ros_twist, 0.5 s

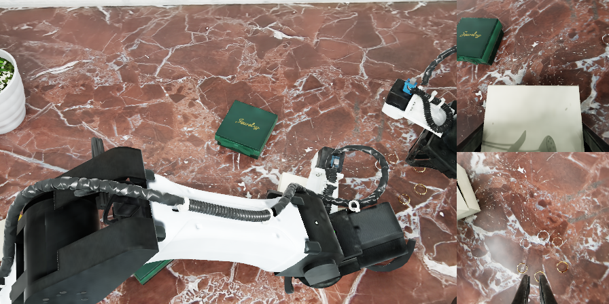R 289 -307 88, 23 34 -91, 81 -58 -1, 12. L 221 -131 52, 73 -6 -68, -21 -97 -15, 88. Camera -119 -12 727, 55 0 -83, -1 -100 0

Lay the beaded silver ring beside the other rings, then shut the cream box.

right_twist: {linear: {x: 0.000, y: 0.000, z: 0.000}, angular: {x: 0.00, y: 0.00, z: 0.00}}
right_gripper: {position: 0.013}
left_twist: {linear: {x: 0.010, y: 0.006, z: -0.021}, angular: {x: -0.10, y: 0.19, z: -0.01}}
left_gripper: {position: 0.086}
